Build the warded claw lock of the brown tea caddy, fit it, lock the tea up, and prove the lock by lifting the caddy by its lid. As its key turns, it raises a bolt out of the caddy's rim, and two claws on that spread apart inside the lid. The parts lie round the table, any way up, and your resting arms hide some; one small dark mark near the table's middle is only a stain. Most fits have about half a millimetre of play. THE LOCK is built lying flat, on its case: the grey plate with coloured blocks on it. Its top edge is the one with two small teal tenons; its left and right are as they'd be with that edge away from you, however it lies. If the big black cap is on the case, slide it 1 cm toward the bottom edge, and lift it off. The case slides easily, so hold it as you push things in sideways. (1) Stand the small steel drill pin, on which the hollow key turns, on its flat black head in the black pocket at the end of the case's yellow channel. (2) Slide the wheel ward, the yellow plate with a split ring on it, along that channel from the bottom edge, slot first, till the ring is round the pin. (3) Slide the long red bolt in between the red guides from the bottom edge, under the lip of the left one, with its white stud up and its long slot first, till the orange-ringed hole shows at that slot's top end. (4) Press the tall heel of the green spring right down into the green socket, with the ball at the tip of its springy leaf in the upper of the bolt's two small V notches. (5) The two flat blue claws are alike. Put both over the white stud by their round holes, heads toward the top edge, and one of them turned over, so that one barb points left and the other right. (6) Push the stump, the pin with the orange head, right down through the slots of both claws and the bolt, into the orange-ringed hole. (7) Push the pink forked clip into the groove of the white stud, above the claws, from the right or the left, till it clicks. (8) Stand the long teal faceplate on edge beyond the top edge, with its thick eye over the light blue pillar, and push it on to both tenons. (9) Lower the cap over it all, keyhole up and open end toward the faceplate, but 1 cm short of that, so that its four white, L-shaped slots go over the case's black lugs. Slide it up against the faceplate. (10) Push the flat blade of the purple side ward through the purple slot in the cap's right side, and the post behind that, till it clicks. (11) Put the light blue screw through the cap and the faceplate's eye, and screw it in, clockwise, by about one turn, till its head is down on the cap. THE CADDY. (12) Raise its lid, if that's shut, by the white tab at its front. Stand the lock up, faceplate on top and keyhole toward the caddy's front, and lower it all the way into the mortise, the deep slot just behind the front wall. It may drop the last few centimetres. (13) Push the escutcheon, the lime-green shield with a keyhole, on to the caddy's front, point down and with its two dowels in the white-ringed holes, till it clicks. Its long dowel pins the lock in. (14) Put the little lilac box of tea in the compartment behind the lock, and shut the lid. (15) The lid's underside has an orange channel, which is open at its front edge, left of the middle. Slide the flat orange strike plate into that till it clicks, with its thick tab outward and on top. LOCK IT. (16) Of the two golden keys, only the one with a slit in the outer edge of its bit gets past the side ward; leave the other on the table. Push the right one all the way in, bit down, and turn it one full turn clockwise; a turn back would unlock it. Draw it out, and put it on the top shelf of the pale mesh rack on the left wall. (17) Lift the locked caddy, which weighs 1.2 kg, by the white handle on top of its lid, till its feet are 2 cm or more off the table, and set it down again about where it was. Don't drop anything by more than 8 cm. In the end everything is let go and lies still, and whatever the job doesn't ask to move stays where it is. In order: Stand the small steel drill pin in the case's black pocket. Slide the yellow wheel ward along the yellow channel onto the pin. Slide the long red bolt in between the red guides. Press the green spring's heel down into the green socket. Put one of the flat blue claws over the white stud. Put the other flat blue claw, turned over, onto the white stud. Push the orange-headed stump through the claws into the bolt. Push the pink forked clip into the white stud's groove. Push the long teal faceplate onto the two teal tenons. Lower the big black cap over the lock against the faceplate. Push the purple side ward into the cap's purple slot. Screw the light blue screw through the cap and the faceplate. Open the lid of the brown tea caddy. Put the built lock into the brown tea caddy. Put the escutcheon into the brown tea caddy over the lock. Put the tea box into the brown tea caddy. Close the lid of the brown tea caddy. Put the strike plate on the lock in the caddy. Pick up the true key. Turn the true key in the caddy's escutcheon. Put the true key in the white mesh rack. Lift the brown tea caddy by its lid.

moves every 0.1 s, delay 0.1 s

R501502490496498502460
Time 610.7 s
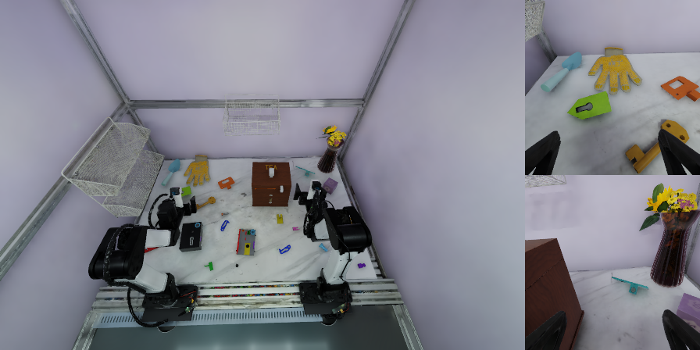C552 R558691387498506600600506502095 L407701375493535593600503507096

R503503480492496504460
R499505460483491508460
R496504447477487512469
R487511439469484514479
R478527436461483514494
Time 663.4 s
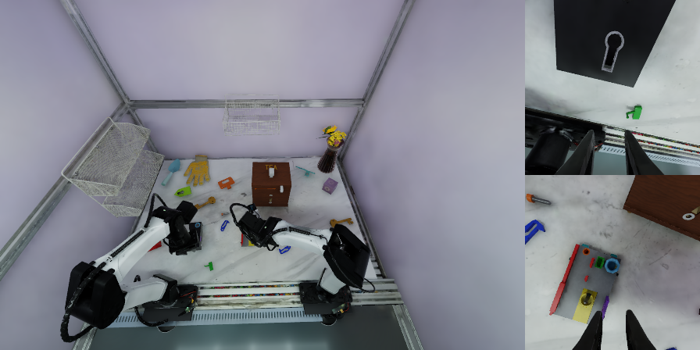C552 R499707337487589544591493540021 L427705312503599487589503545029

R491488491488449521495 L454500497501457521500
R491488490495449525495 L454500499502457521500
R489486492501450530495 L454500500503457521500
R487481494508452534495 L455501503504457521500
R485477496514454537495 L455503506504458521500
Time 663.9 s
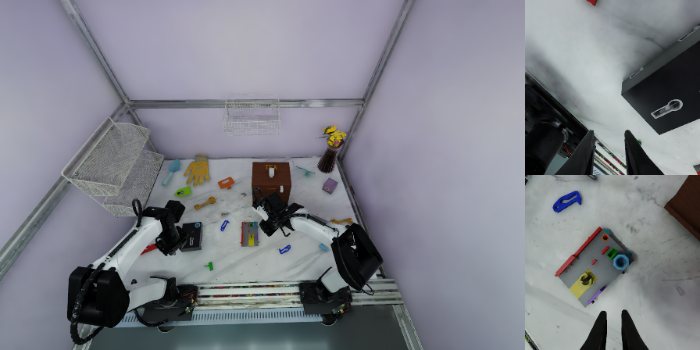C552 R504708340457589515563517576012 L413706313491599488551515585029

R485474497520457539495 L455503510505458521500
R486474498524459539500 L455503514507458521500
R487475498526464538500 L455501518509458522500
R489477498528467536500 L455499523510458522500
R489477496524474531500 L456498527511460522500
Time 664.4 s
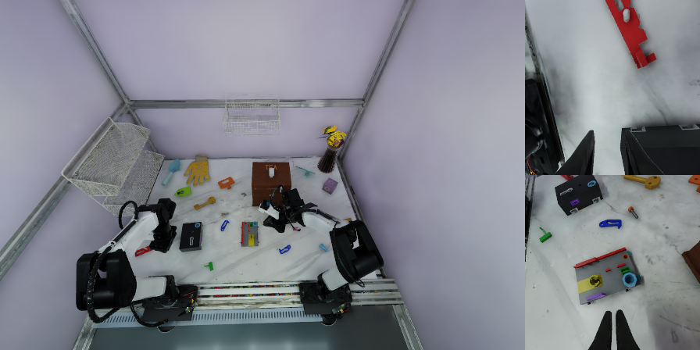C552 R505706343424565505521517596003 L398709316479596483498517599029

R490477496520479526500 L457499529511462522500
R490478494515484520500 L465498523509471519500
R492482493510489515500 L472496517507478515500
R494485492506492511500 L480494508505486511500
R495488492503493509500 L485493503502491509500
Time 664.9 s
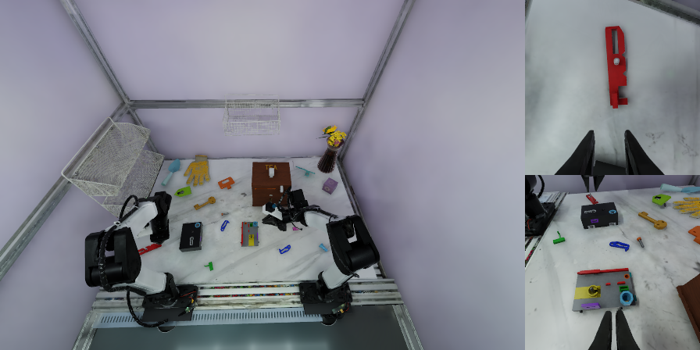C552 R504703344413549502504502600003 L388711325469594483460503591029

R496489492502494508500 L488493499500495507500
R496489493501494508500 L489493498499497506500
R497490493501495507500 L490493498498498505500
R497492494500497506500 L490493498498499505500
R498495496500498504500 L492495497498499504500
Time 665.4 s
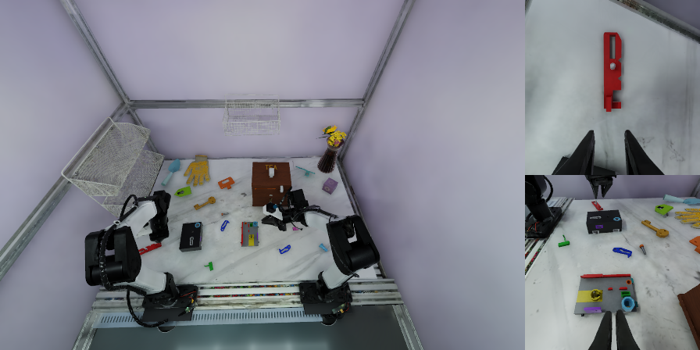C552 R503701343411545499499500600003 L386711327466593484455499589029

R499497498 L495497495497499503500
R499497500 L498498495497500501500
L499499496
L500500497
hold
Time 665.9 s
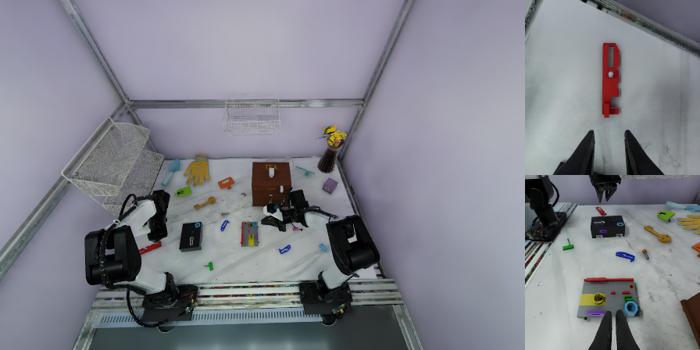C552 R502700342409542498497500600003 L384710326463591482454499589029

hold
hold
hold
L499510498
L497518497500502500500
L497519497
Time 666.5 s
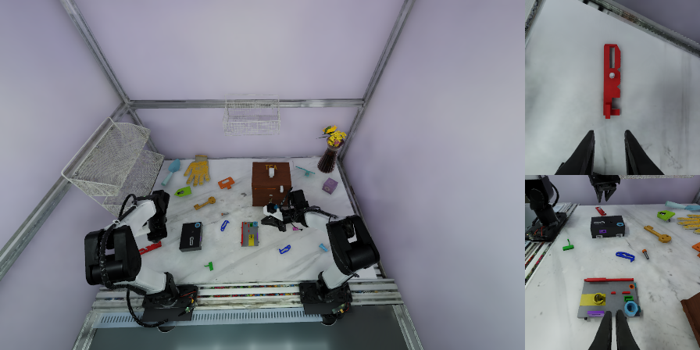C552 R502700342409542498498500600003 L384711325464591481454500589029

L497521498
L496519502
L495520501502501500500
L496516502
L496514503
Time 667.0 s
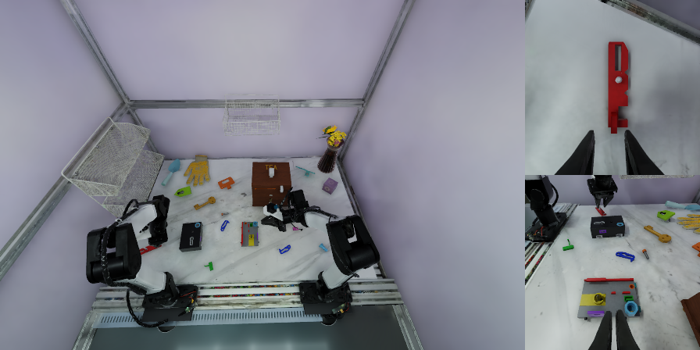C552 R502700342409542498498501600003 L383717323464591480455502589029

L497513503
L497514501
L498513500
L498512501
L497512502
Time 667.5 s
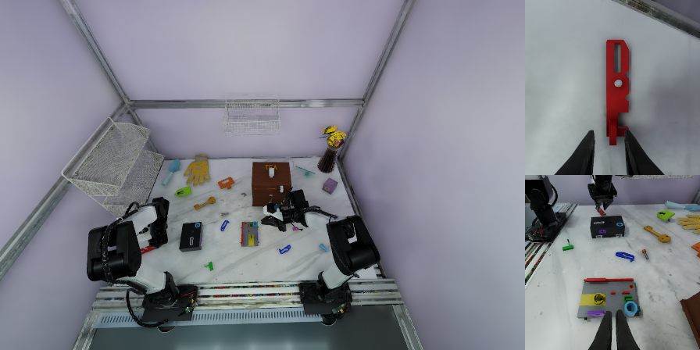C552 R502700342409542498498500600003 L382720323464591481455501589029

L498510501
L498508501
L499505501501501501494
L499505501501501501494
L500505500500501500488
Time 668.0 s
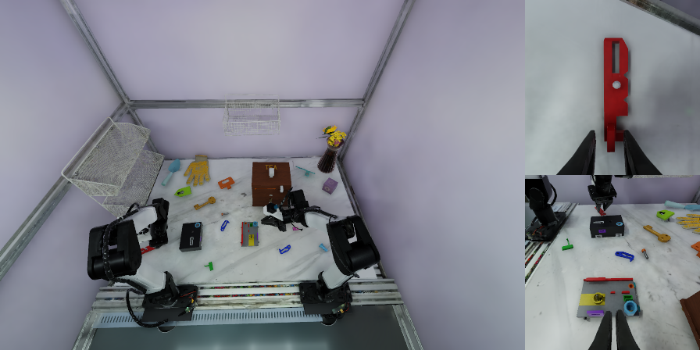C552 R502700342409542498498500600003 L382722323464591481455501589025

L500505500500501500488
L500504500500500500489
L500502500501500500492
L500501500501500500494
L500501500501500500495
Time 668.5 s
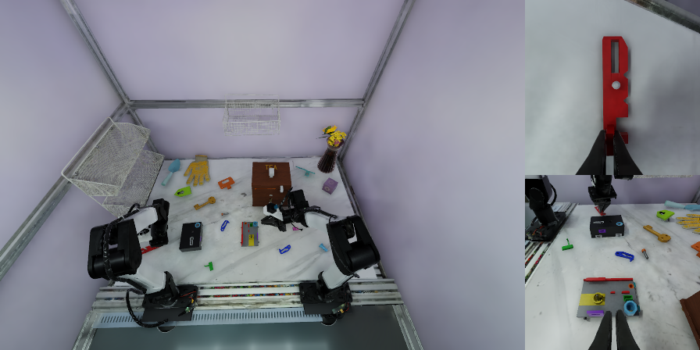C552 R502700342409542498498500600003 L381723323464591481456501590007

L500501500500500500495
L501501500500500500495
L501501500501500500504
hold
hold
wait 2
